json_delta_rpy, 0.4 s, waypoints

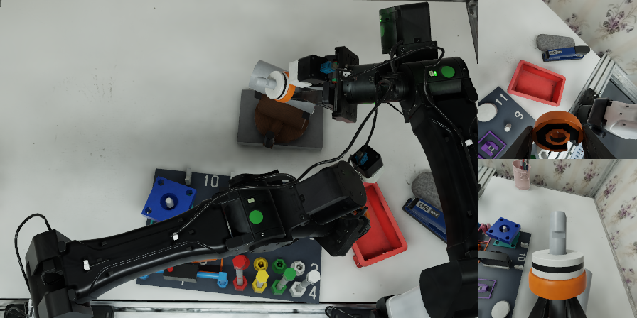R 345 -114 298, 19 83 -52, 96 -5 27, 14. L 157 -201 240, 16 -66 -73, -74 -58 36, 46. Camera -23 -23 990, 34 0 -94, 1 -100 1

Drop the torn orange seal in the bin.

{"right": {"rotation": {"roll": 0.0, "pitch": 0.0, "yaw": -0.1}, "grip": 0.00}, "left": {"position": {"x": 30.9, "y": -63.0, "z": -73.6}, "rotation": {"roll": 11.3, "pitch": -10.4, "yaw": -11.8}, "grip": 0.00}}
